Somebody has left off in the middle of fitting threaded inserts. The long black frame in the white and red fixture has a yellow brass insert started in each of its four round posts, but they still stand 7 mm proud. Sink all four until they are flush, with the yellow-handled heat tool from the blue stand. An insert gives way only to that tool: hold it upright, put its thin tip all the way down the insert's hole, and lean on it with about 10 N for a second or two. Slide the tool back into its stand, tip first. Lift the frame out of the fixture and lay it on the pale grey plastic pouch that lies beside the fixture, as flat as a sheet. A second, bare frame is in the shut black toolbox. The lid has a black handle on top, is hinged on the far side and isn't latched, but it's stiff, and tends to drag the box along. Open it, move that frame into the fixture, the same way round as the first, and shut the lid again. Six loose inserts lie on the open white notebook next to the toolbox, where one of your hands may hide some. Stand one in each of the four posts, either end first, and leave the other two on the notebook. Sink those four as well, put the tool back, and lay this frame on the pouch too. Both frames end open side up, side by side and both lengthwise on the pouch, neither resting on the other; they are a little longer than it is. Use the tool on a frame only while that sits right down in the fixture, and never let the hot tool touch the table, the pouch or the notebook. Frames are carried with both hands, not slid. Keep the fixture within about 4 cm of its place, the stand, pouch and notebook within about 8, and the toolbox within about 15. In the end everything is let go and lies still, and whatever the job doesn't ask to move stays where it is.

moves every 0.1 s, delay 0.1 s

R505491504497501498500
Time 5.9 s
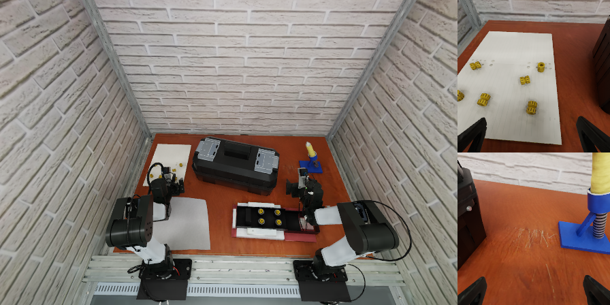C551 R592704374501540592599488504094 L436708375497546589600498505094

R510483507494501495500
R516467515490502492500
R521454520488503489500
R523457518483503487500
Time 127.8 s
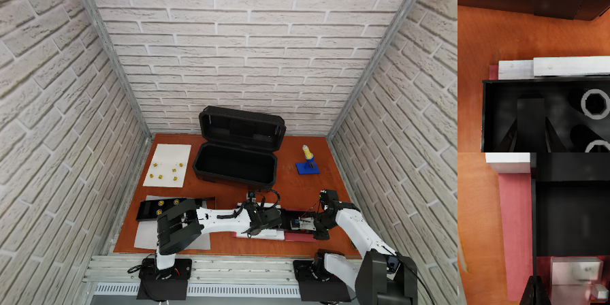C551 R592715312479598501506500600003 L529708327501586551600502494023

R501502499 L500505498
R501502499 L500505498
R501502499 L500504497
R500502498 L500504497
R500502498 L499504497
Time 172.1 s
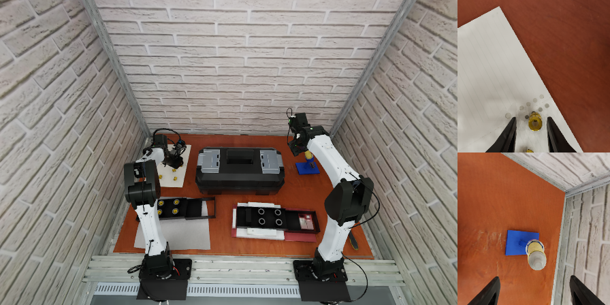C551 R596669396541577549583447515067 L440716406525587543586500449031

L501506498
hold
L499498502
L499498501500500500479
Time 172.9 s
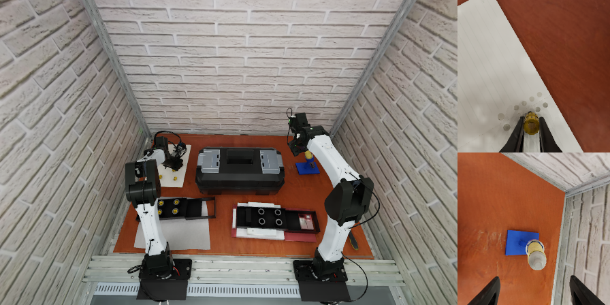C551 R596669396541577549583447515067 L440719405525588541586499449015

L500499500500500500495
L500499500500500500504
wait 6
L500484500
L500470500
L503459488
L506452476502502500500
L510456462502503500500
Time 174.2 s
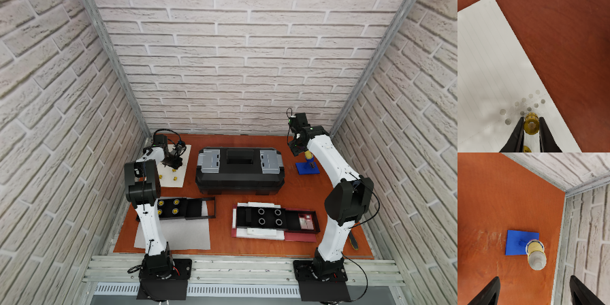C551 R596669396541577549583447515067 L440713402526588539586497449015

L511465455502503500500
L513477454501504500500
L513484454501505500500
L514484456502505500500
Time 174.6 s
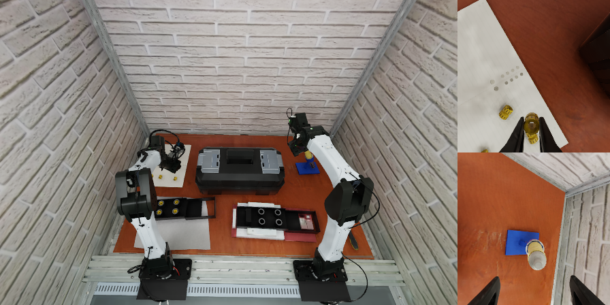C551 R596669396541577549583447515067 L442705390526588539586498448015

L515481456503505500500
L512482469503505500500
L513483469503505499500
L514486466502505499500
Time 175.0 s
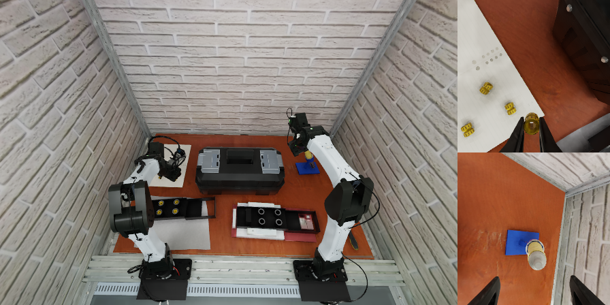C551 R596669396541577549583447515067 L445701378526588539584499446015

L516488455501505499500
L514487466502505499500
L516486468502505499500
L518489466501505499500
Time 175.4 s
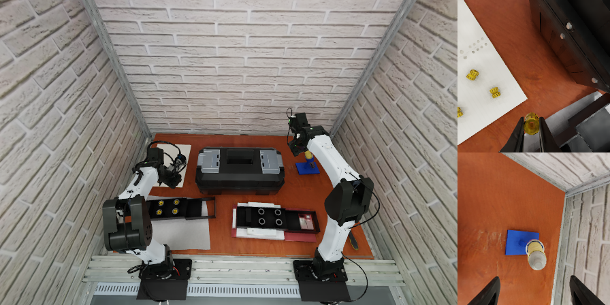C551 R596669396541577549583447515067 L448697367527588539582499443015

L521491459500505499500
L524490457500505499500
L526489459501504499500
L524493464500503499500
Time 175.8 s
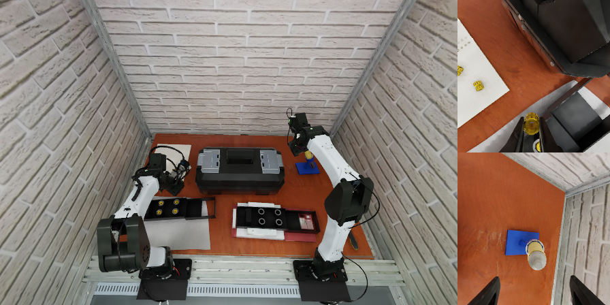C551 R596669396541577549583447515067 L456693355530587538578500438015

L526495466
L528497468498501500500
L525499471
L527499474499499500500
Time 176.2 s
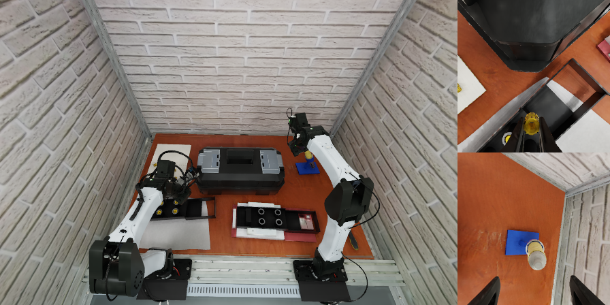C551 R596669396541577549583447515067 L465691347533587536575500433015

L528500476499498500500
L527500480
L528501484499497500500
L530502488500497500500
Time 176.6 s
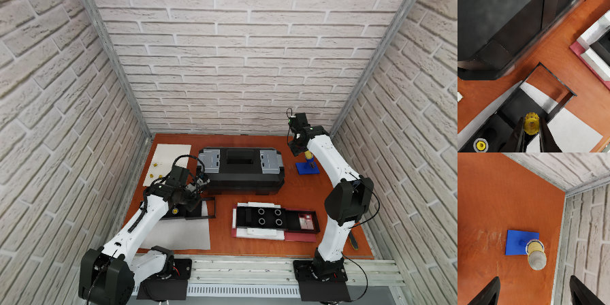C551 R596669396541577549583447515067 L476690339534588534571499430015

L528502490500497500500
L530501495501496500500
L532502500501496500500
L538500502502496500500
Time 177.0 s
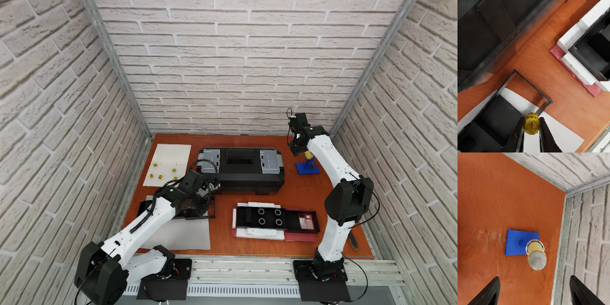C551 R596669396541577548583447515067 L486691334534589530569498428015

L542495506504497498500
L544491509506496497500
L545491510506496497500
L533492510505496497500
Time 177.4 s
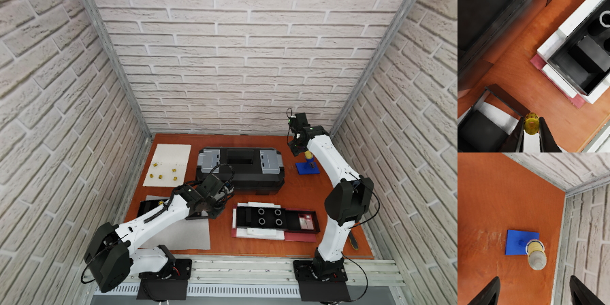C551 R596669396541577548583447515067 L501693332533590528567498425015

L533492509505496497500
L536492508505497497500
L544492507505498497500
L536493506504498496500
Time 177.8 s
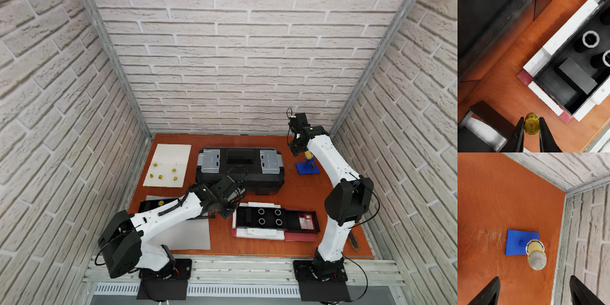C551 R596669396541577548583447515067 L513694331534590528565499424015

L534493507504497496500
L536493506504498497500
L545493506504499497500
L536494504504499497500
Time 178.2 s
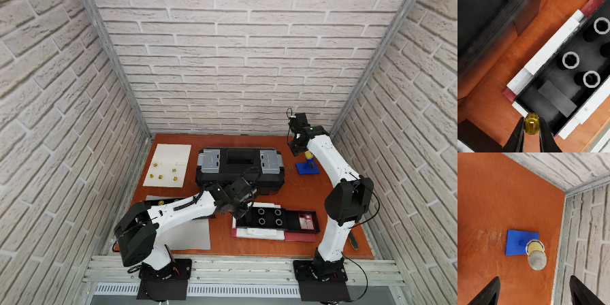C551 R596669396541577548583447515067 L522694331534590528565499424015

L534494505504498497500
L536494505504498497500
L545494504504499498500
L535496503503499498500
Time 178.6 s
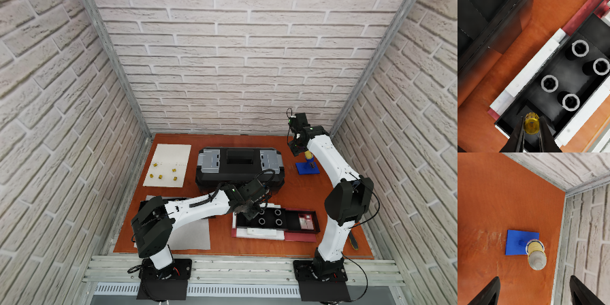C551 R596669396541577548583447515067 L537694331536589528563499422015

L532497503503499499500
L532497503502499499500
L541496503
L542499500502500499500
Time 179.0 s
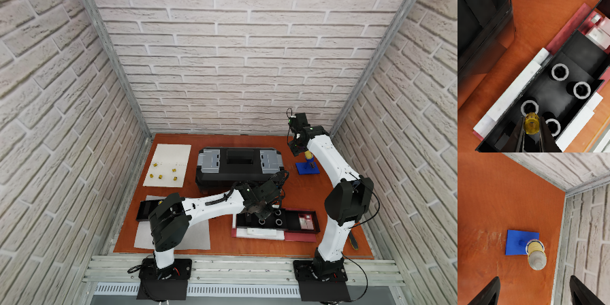C551 R596669396541577548583447515067 L547694331537589527561498421015

L535502499
L526503501502499500500
L520502502
L512505503
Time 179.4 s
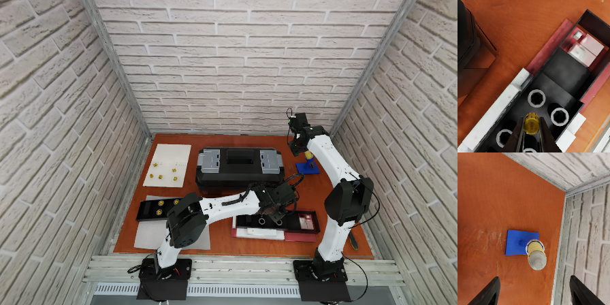C551 R596669396541577548583447515067 L560696330539588526559498420015

L507508503
L503509503
L503510504
L502512503
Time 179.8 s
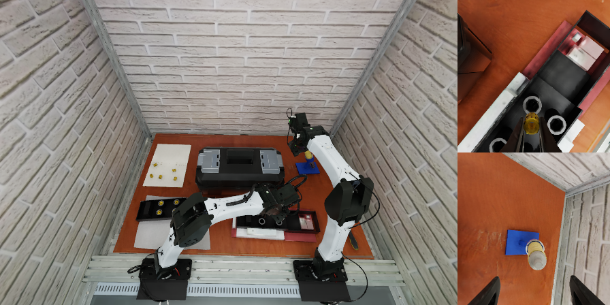C551 R596669396541577548583447515067 L561697330538588526560498420015

L501514503
L501515502
L501513502
L501510502
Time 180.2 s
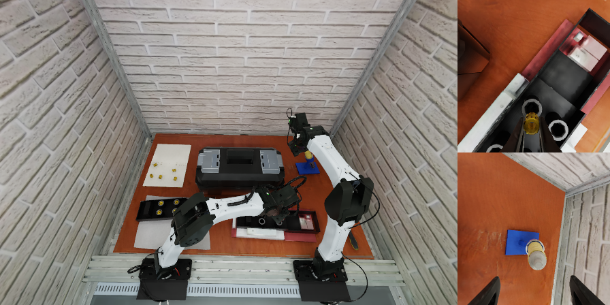C551 R596669396541577548583447515067 L561700330539588527560498420015

L501507502
L501505502
L500505502
L500505502
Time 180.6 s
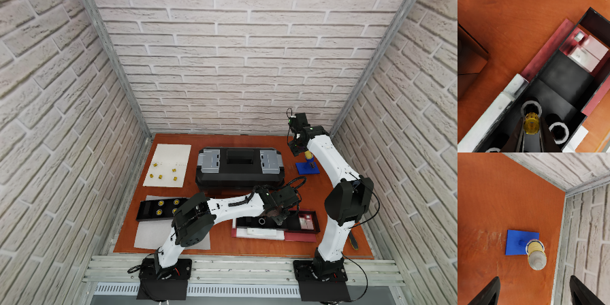C551 R596669396541577548583447515067 L562700330539588527560498420015

L500505502
L499505502
L499504502
L499502501
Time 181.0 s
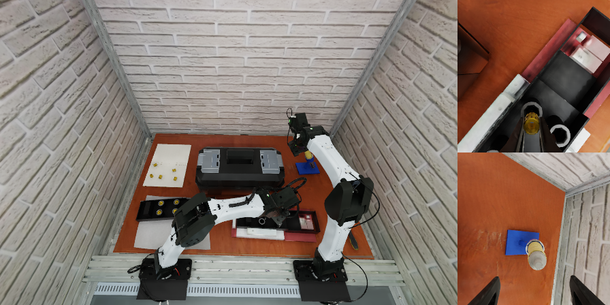C551 R596669396541577548583447515067 L562701330538588528561499420015

hold
hold
hold
hold
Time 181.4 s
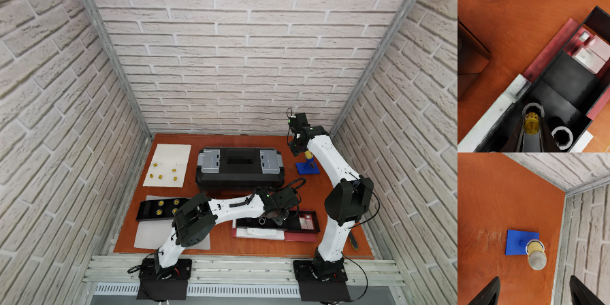C551 R596669396541577548583447515067 L562702330538588529561500421015

L501501500500501501500
L503503501
L503503501
L503501501
L503499501
L503500501500501500500
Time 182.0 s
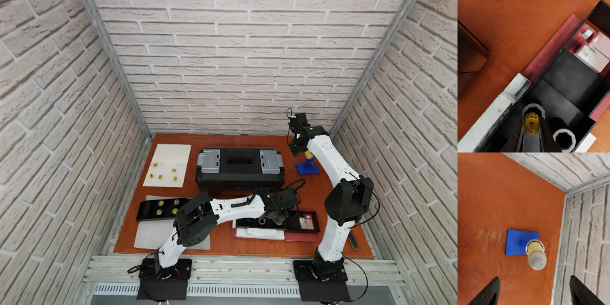C551 R596669396541577548583447515067 L562704330537588529561500421015

L503501501
L504502502
L505503502
L505504502
L503504502499501501500
L502503501
hold
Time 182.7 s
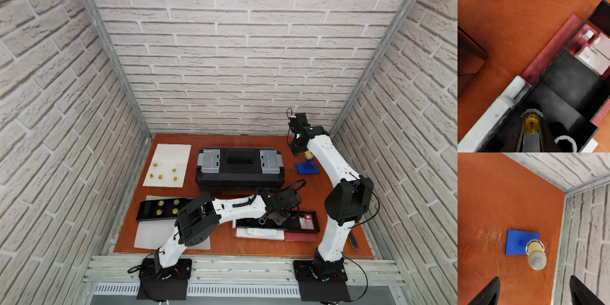C551 R596669396541577548583447515067 L563705331537588529561500421015

hold
hold
hold
hold
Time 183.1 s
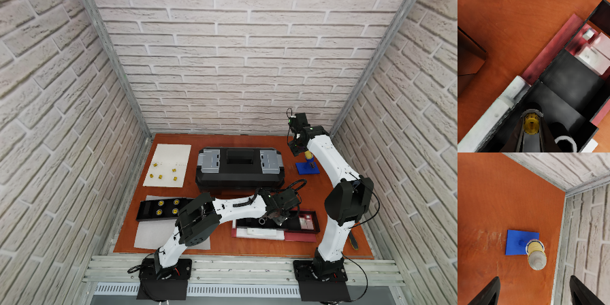C551 R596669396541577548583447515067 L563705331536589528561500421015

hold
hold
hold
hold
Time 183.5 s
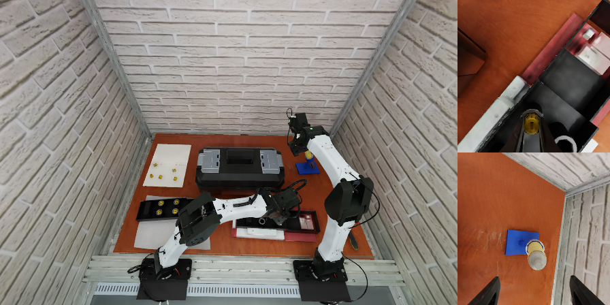C551 R596669396541577548583447515067 L563705331536589528561501421015

L501500500500500500514
hold
hold
L498500500500500501491
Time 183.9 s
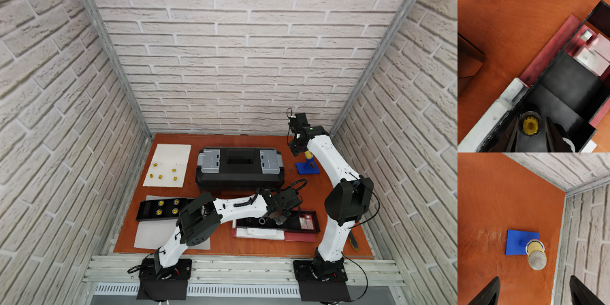C551 R596669396541577548583447515067 L564705331537589528560500420027

L498500499500500501491
L498500499500500501494
L498500500
L497500500
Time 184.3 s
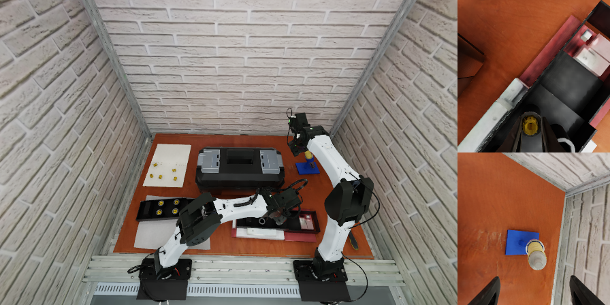C551 R596669396541577548583447515067 L564705331537589528560500420019

L497500500
L498495499500499501509
L498490499500499500509
L492473500500498500508
L487457502
L475456504501495498500
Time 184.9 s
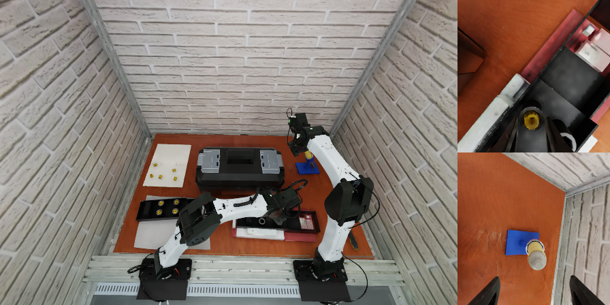C551 R596669396541577548583446515067 L562705330534590527560501420029

L464459504502492496500
L457467506502490496500
L453479507502489497500
L454486508502488497500
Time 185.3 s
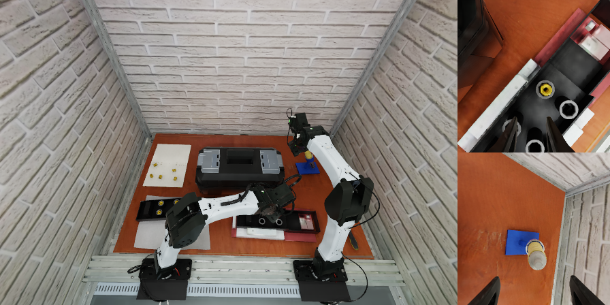C551 R596669396541577548583447515067 L552696330533590528563501423029

L453488507502488497500
L467485508503490495500
L469481509504490494500
L466482509505490494500
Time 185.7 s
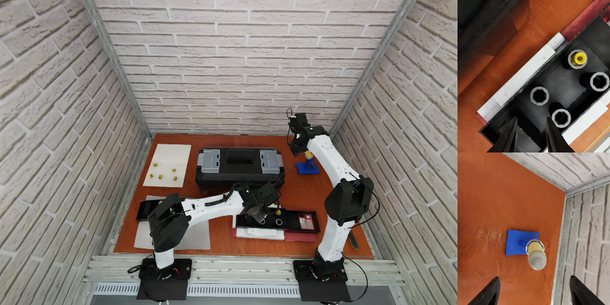C551 R596669396541577548583446515067 L538696330529591529570501428029

L457485509504488495500
L465485509504490496500
L466485509504490495500
L463487508504490496500
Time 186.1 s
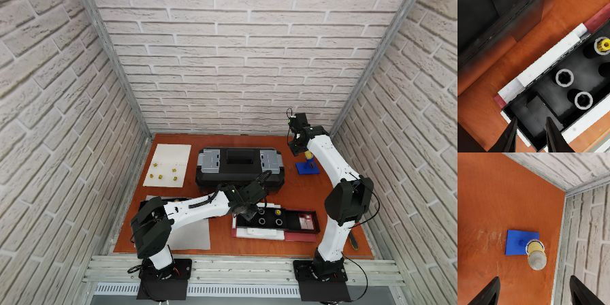C551 R596669396541577548583446515067 L527694332528590533575501434029

L454490506503488497500
L464488507504490497500
L464489506504490497500
L460492505503490498500
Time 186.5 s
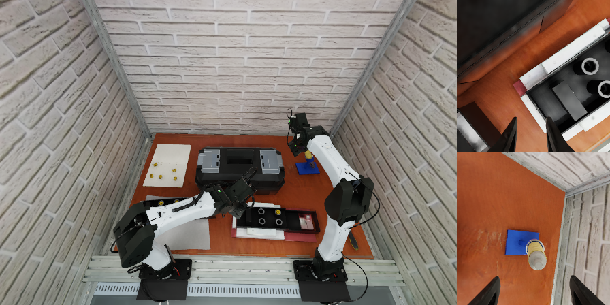C551 R596669396541577548583446515067 L516693333526590536580500440029

L452494505503489498500
L461492504503491498500
L462492503503492498500
L461493503502492499500
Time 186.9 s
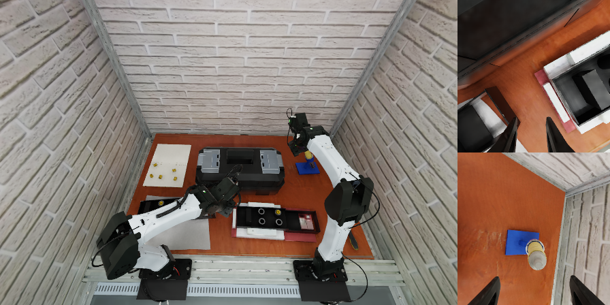C551 R596669396541577548583446515067 L503692335523589539586500449029

L453496502502491499500
L463495500502494499500
L464497500501494499500
L463498501501494499500
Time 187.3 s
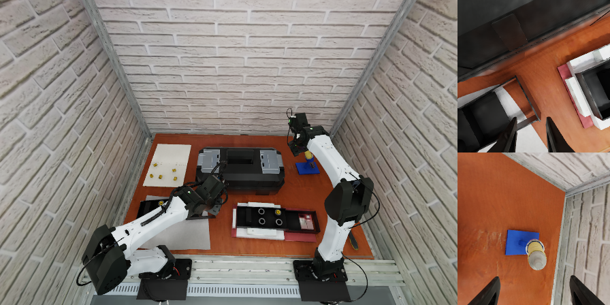C551 R596669396541577548583446515067 L491691336520589542590500457029

L455499503501493500500
L466499500501496500500
L468498502501496499500
L466501503501496499500
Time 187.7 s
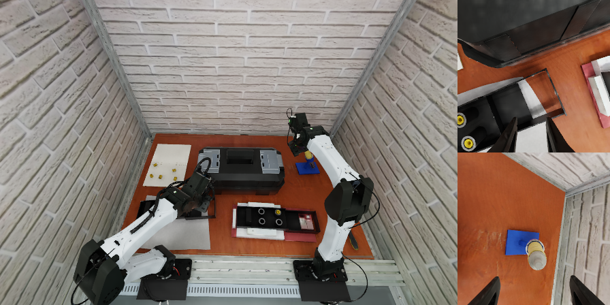C551 R596669396541577548583446515067 L479691338516589544594501465029

L462502505501494499500
L461501506502494499500
L463501509502495499500
L466502509502496499500
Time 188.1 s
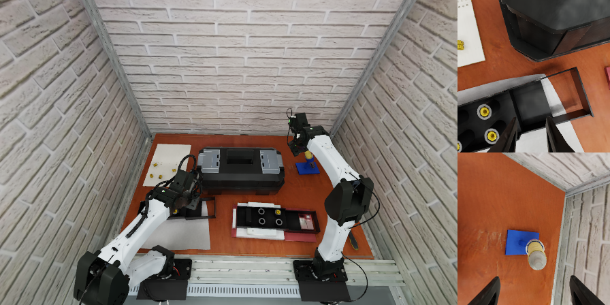C551 R596669396541577548583446515067 L464692342510589544597501476029

L467503512502497499500
L468503515503497499500
L467504518503496499500
L468504521504496499500
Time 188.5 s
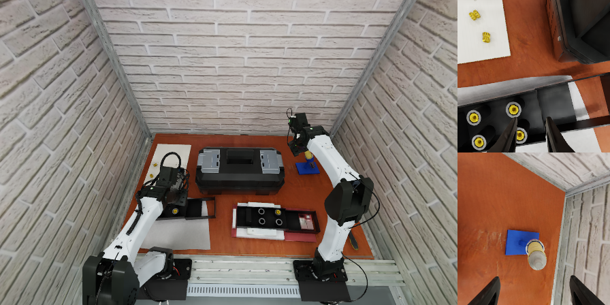C551 R596669396541577548583446515067 L451694345506590543599500485029

L468503525505495499500
L467501529506495499500
L478496524507497500500
L478492529508497500500
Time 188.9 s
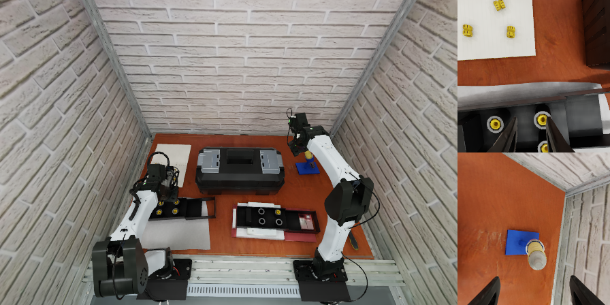C551 R596669396541577548583446515067 L440699350503591541600499494029

L476492532509496500500
L468495537508494500500
L475495530507495501500
L476494531508495501500
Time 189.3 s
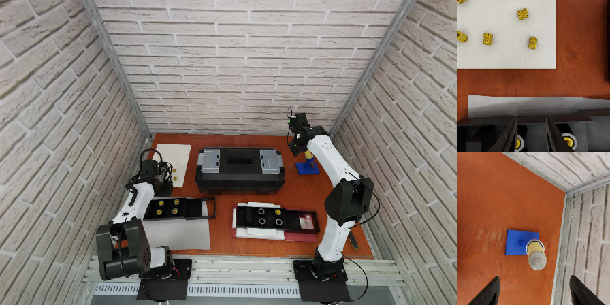C551 R596669396541577548583446515067 L433701357501591542600499499029

L475494534508495501500
L467497538507493501500
L473496532507494501500
L474496532507494501500
